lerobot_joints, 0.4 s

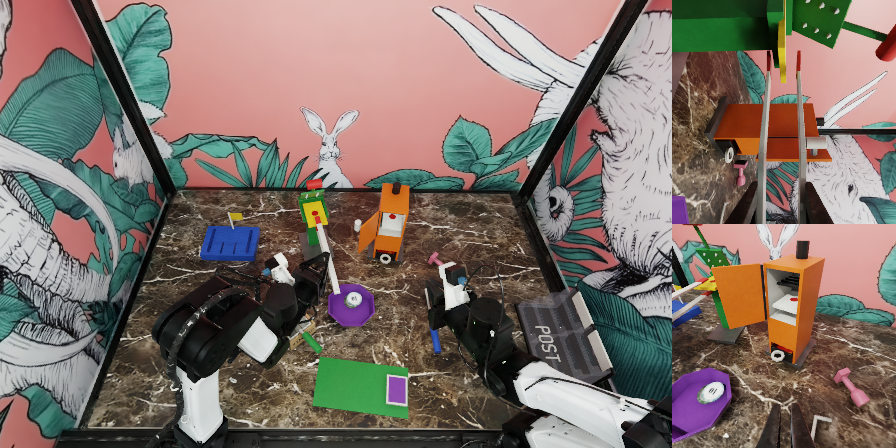R joints 28 61 13 34 7 1, 302 -159 161, 90 36 -25, 37 -93 0, 8. L joints -32 107 26 81 -4 -88, 370 78 150, 88 -48 -1, 0 -2 100, 31. Camera -129 65 887, 64 -1 -77, 0 -100 2
{"right_j1.pos": 28.2, "right_j2.pos": 61.0, "right_j3.pos": 13.1, "right_j4.pos": 33.7, "right_j5.pos": 6.7, "right_j6.pos": 1.3, "right_grip.pos": 9, "left_j1.pos": -32.1, "left_j2.pos": 106.5, "left_j3.pos": 25.5, "left_j4.pos": 81.3, "left_j5.pos": -4.4, "left_j6.pos": -88.4, "left_grip.pos": 33}

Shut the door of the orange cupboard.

{"right_j1.pos": 28.2, "right_j2.pos": 61.0, "right_j3.pos": 13.1, "right_j4.pos": 33.7, "right_j5.pos": 6.7, "right_j6.pos": 1.3, "right_grip.pos": 9, "left_j1.pos": -32.0, "left_j2.pos": 107.0, "left_j3.pos": 25.7, "left_j4.pos": 81.7, "left_j5.pos": -4.1, "left_j6.pos": -88.7, "left_grip.pos": 8}
